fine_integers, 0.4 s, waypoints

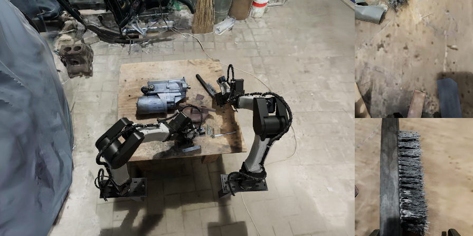R 480 -227 28, 65 27 -71, 37 -93 -2, 57. L 209 -49 16, 5 -57 -82, -100 -9 1, 31. Camera -142 49 900, 48 -3 -87, -4 -100 1
47959,-22706,2771,-27183,-5086,-11094,5711,20925,-4904,1551,19742,-17908,6059,3128

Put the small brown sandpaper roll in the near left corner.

46214,-22595,6604,-26796,-5636,-11480,5832,21285,-5296,1138,19794,-17758,6205,3068
